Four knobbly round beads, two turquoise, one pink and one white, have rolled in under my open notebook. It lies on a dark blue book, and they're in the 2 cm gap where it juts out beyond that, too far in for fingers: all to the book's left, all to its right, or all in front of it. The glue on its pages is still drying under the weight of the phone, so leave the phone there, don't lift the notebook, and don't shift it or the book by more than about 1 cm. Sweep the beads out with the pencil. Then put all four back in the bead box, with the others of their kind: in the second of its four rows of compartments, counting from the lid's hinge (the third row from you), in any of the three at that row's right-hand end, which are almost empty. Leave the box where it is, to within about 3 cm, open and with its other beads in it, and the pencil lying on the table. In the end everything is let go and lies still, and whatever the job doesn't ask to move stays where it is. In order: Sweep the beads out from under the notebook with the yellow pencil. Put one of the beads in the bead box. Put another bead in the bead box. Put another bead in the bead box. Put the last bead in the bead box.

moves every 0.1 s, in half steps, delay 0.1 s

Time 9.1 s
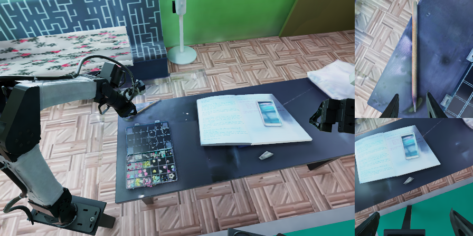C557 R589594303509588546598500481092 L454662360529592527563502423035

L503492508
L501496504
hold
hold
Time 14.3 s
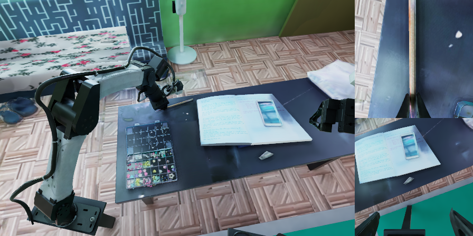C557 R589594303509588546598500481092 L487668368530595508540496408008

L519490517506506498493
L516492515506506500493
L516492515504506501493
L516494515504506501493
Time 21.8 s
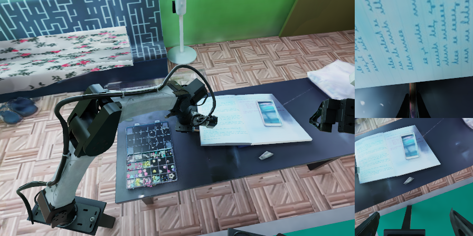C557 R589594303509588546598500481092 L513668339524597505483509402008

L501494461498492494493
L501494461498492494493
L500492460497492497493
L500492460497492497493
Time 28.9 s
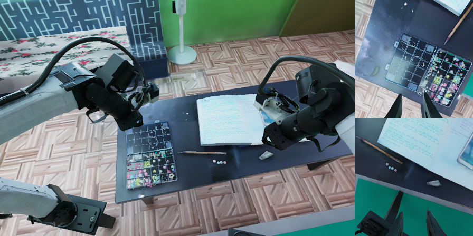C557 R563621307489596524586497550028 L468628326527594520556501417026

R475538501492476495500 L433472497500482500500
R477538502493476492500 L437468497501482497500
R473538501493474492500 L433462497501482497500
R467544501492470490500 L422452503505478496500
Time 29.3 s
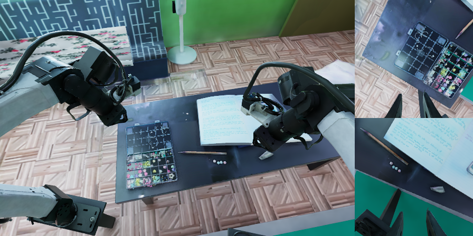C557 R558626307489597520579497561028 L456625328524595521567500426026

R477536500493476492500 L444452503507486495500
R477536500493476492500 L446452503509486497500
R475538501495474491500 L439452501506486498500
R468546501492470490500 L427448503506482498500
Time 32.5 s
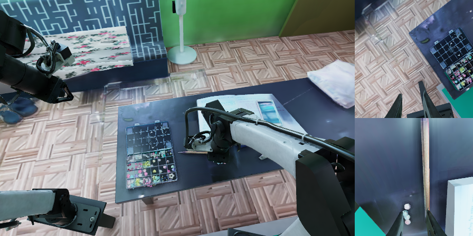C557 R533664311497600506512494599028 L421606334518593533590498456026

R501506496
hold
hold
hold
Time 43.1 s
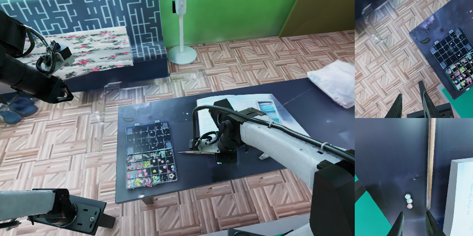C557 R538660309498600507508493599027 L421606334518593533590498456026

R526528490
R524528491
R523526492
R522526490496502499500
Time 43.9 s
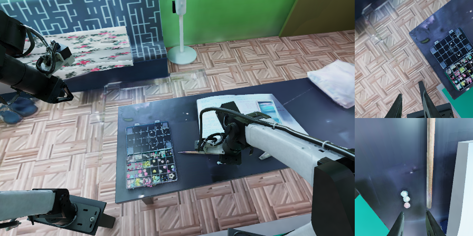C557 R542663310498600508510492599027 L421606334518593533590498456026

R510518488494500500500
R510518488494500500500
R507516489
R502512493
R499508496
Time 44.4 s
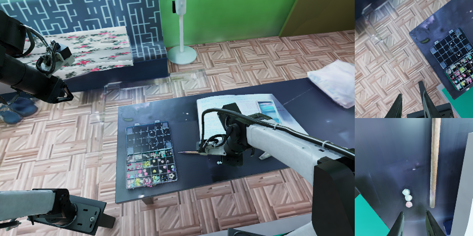C557 R544664309499600507510493599027 L421606334518593533590498456026

R499506496
R499506498
R499506498
R499506498
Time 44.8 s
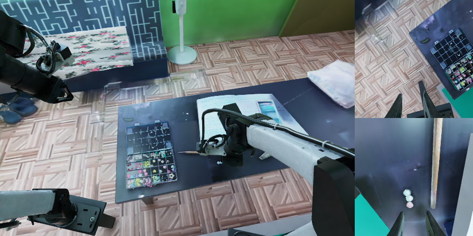C557 R543664309498600507510494599027 L421606334518593533590498456026

R499504498
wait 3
R503508497497500499500
R507514495495500498500
R508518493492500496500
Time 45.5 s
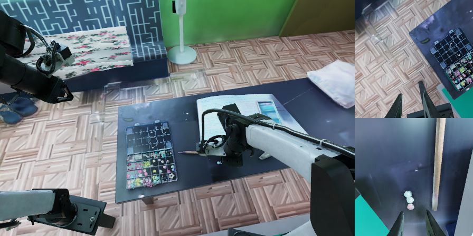C557 R544665308498600505510495599027 L421606334518593533590498456026

R508518493492500496500
R509516495495500498500
R509514495495500498500
R509512495
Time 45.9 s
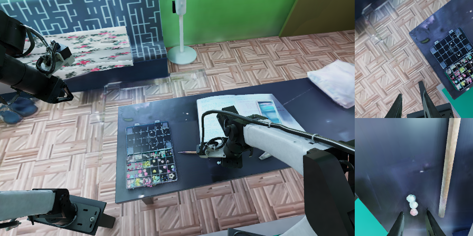C557 R545669307500600501510499599027 L421606334518593533590498456026

R506508498
R504504499
R504504499
R504504499
R504504499
R504504499
R504504499
R504504499
R504504499
R504504499
R504504499
R504504499
R504504499
R504504499497500499474
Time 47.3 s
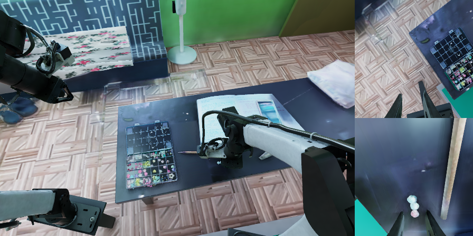C557 R545669307500600500510500599027 L421606334518593533590498456026

R504504499497500499474
R501480504506500500492
R498458513514500503492
R474434511513496502492
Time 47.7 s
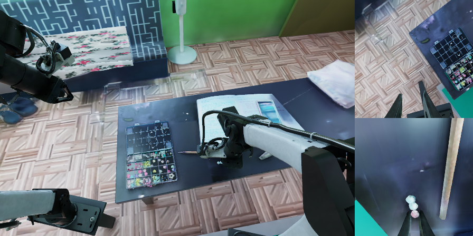C557 R545669307500600501510499599010 L421606334518593533590498456026

R448414510511492502492
R423424517510490503492
R404442524514490503492
R404458518510494503492
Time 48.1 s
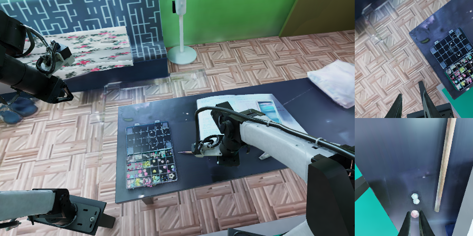C557 R538661307499600502504498600010 L421606334518593533590498456026

R405474509504496501492
R405482509502498499492
R405484507502498499492
R403482509504498501492
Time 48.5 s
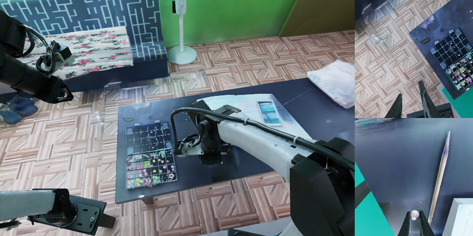C557 R523659307499600502497498600010 L421606334518593533590498456026

R405482509504498501492
R405480507504498501492
R402482506504498501492
R402482506504496501492
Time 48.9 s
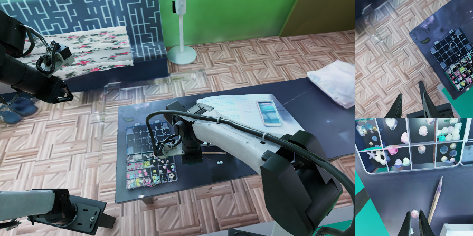C557 R508659307500600500492500600010 L421606334518593533590498456026

R401484504504496501492
R403486501503496501492
R404490499503496501492
R412492498503498501492
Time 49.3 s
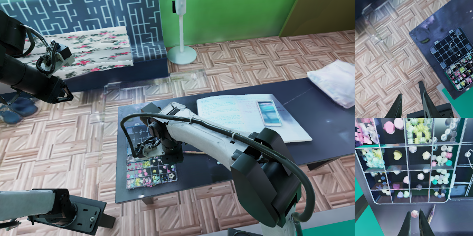C557 R494659307501600499487501599010 L421606334518593533590498456026

R433490497
R444490497505500502492
R448488498503500503492
R450488497503498501492
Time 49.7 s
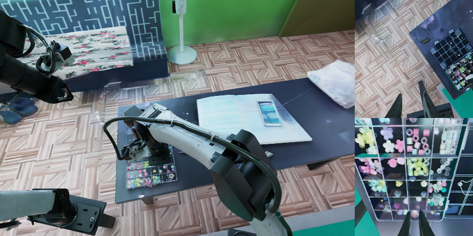C557 R484660306501600499485501599010 L421606334518593533590498456026

R465498498
R477504502505502502492
R487504505505504502492
R491506505503504501492
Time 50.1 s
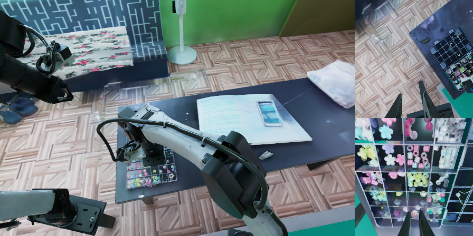C557 R481661306502600499484502599010 L421606334518593533590498456026

R498512501
R499516503502504499492
R500516500
R501512497
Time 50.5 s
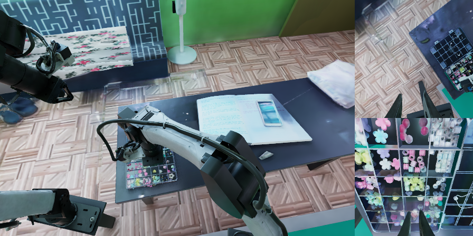C557 R480663306500600499484501599010 L421606334518593533590498456026

R499506498
hold
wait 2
R497502499502504499514
R498502501502504499506
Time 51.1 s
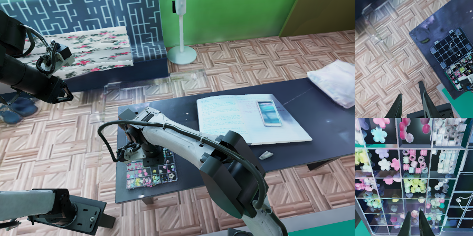C557 R480664306501600499484501599011 L421606334518593533590498456026

hold
hold
hold
hold
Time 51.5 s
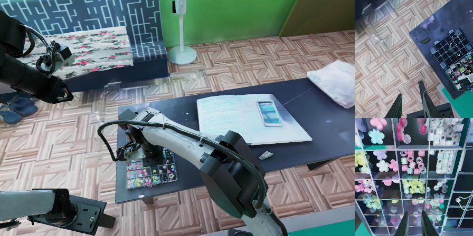C557 R480664306500600499486501599016 L421606334518593533590498456026

hold
R499474503
R495450504
R509428507
R520418510505500507500
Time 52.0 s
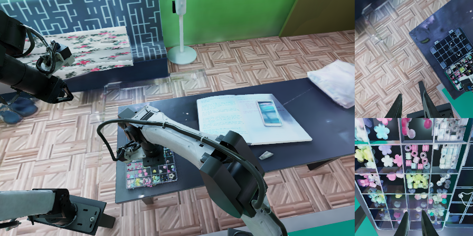C557 R481662305503600498486503599016 L421606334518593533590498456026

R549432506506500506512
R568432512510500511512
R581442513510498511506
R583458512510496509500
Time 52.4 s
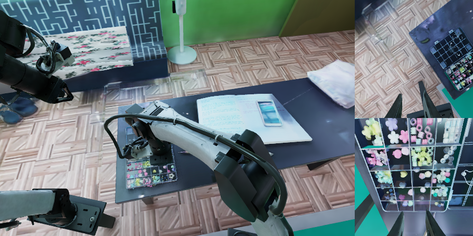C557 R490657305503600497489503599027 L421606334518593533590498456026

R584474508508494505500
R584482504508494505500
R585482505508494505500
R585482505509494507500
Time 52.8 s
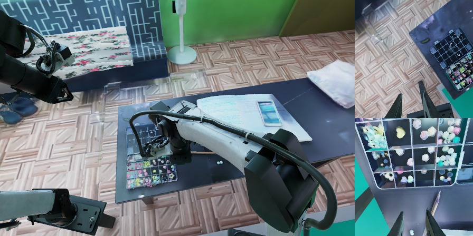C557 R504657306502600498491502600027 L421606334518593533590498456026

R584482508509494507500
R583486506508494505500
R581488507510492505500
R577490506510492505500
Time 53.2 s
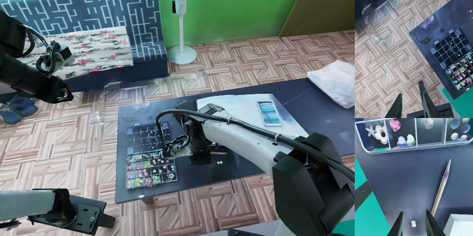C557 R519659306501600500493500600027 L421606334518593533590498456026

R553486506508492505500
R539492507508492505500
R529498509508492505500
R530500506508492504500
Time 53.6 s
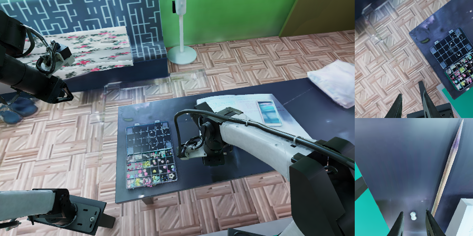C557 R528662307500600502493498600027 L421606334518593533590498456026

R526498508508492504500
R520492508508494505500
R516488509508494505500
R513486508508494504500
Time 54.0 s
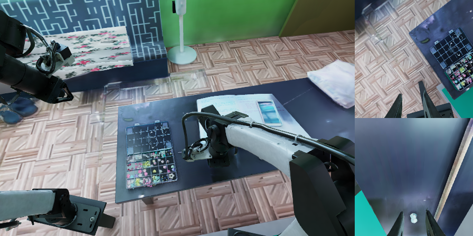C557 R533666307500600502492498600027 L421606334518593533590498456026

R512486509508494504500
R512488509508496505500
R513488508508496505500
R509484507506496504500
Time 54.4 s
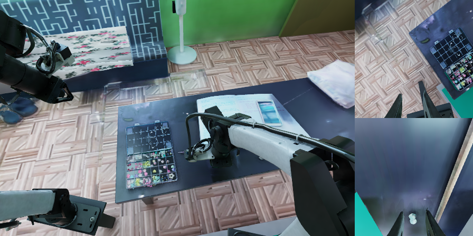C557 R535667307500600503492497600027 L421606334518593533590498456026

R503480508506494504500
R499478509508496504500
R498478507508496504500
R498478507506496504500
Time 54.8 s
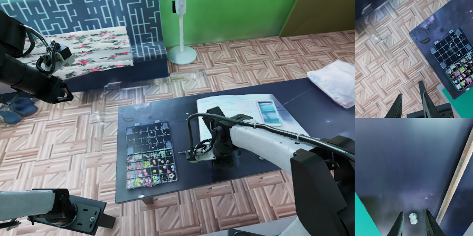C557 R536668307500600502492498600027 L421606334518593533590498456026

R498478507506496504500
R498480507506496504500
R498486505503498503500
R499492503
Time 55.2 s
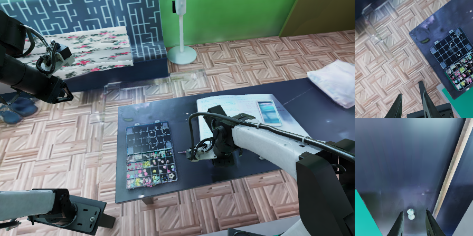C557 R536666308499600505490495599027 L421606334518593533590498456026

hold
R496498501
R496498501
R496498501
R496498501
R497498503
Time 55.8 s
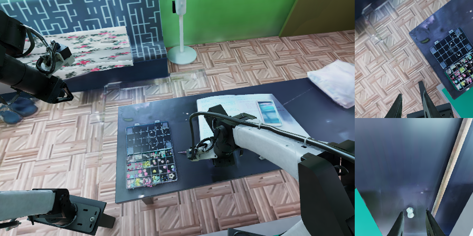C557 R536665308499600505490495599027 L421606334518593533590498456026

R497498503
R497498503
R499498503
R499498503
R502506499
R503512497497500499500
R507516491493500498500
R509522488492500496500
R510526486490500495500
R511532483488500496500
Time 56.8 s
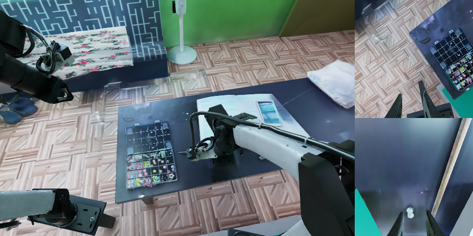C557 R536665308498600505490495599027 L421606334518593533590498456026

R513534483487500494500
R513532483488500496500
R509526484490498495500
R509524484490498495500
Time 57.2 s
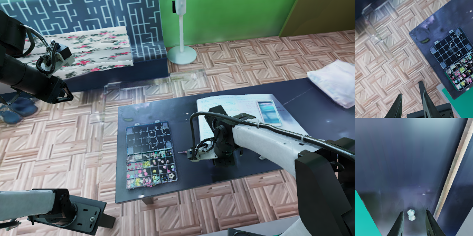C557 R536667308499600503491497600027 L421606334518593533590498456026

R507524485492498496500
R508524487492498496500
R507520485492498496500
R506516487495500498500
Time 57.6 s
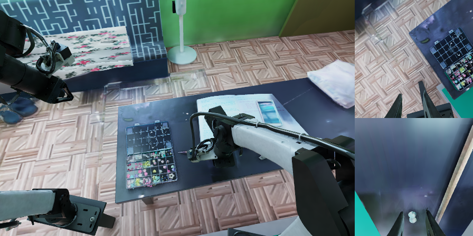C557 R536668307499600502490498600027 L421606334518593533590498456026

R505510490
R504506494
R503504497
R503504497
R503504497
R503504497
R503504497
R503504497
R503504497
R503504497
R503504497
R503504497499500498474
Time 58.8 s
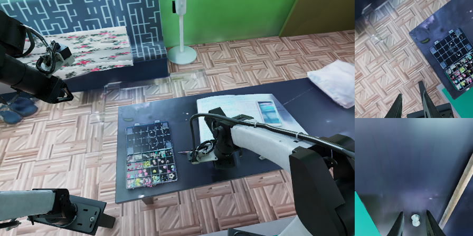C557 R537669306500600500490500599027 L421606334518593533590498456026

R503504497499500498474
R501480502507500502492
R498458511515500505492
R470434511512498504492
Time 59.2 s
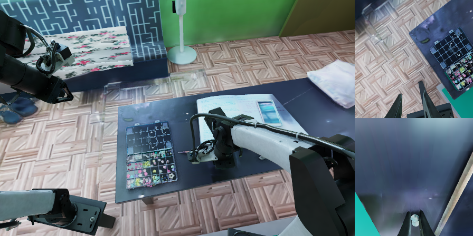C557 R537669306500600500490500599010 L421606334518593533590498456026

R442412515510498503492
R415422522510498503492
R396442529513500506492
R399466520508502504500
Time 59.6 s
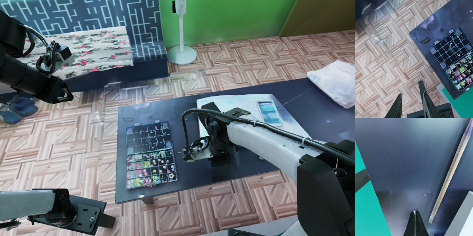C557 R529660307499600501486498599000 L421606334518593533590498456026

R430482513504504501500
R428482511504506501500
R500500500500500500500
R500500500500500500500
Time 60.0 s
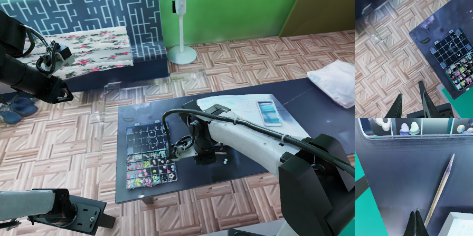C557 R519660307500600500485499599000 L421606334518593533590498456026

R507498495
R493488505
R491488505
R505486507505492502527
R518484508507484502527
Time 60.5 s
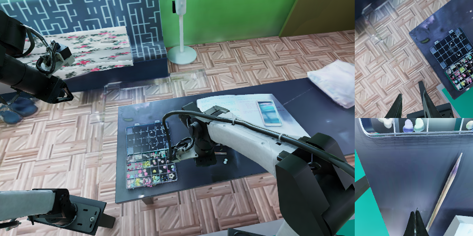C557 R520661306501600499485501599006 L421606334518593533590498456026

R541486508509472501516
R554480514511462502500
R560476519516456503500
R554478521517454505500
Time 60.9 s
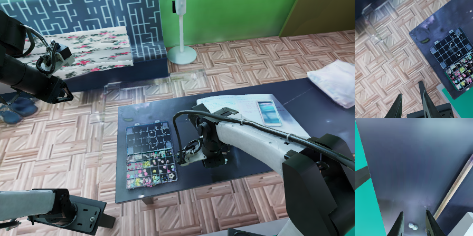C557 R528663306501600498475502597027 L421606334518593533590498456026

R542482517513462502500
R533486516513466502500
R527486516513470502500
R526484512513474502500
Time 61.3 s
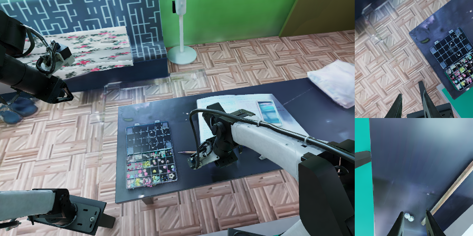C557 R535663307499600501459499591027 L421606334518593533590498456026

R520484514511476502500
R516482514511480502500
R509482512511486500500
R508482510510488503500
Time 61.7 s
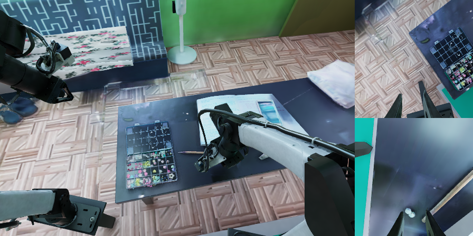C557 R539664307499600502450497587027 L421606334518593533590498456026

R509482514511488502500
R514484514511488502500
R509482512510488503500
R503480509510492503500
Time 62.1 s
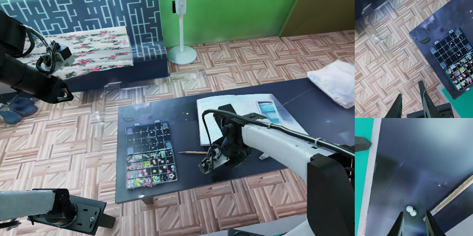C557 R541665308498600503446496584027 L421606334518593533590498456026

R498478511510494503500
R495478510510496503500
R495478510510498503500
R495478510508500504500
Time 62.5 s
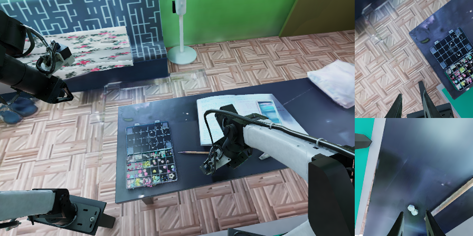C557 R542665308498600504443496582027 L421606334518593533590498456026

R495482510507500502500
R496490506
R498494505
R498494505
